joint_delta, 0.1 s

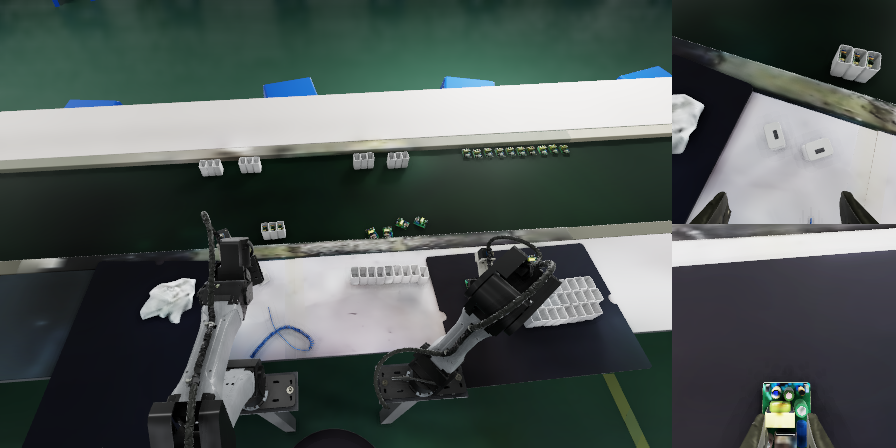R joints -55 104 38 -4 -28 -48, 249 -415 27, 57 2 -82, -2 -100 -3, 25. L joints -2 55 34 -30 -14 -16, 269 232 178, 62 22 -75, 33 -94 -1, 66. Camera -157 8 984, 56 -3 -83, -7 -100 -1

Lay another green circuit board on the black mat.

R498495499506499497475 L500500500500500500501
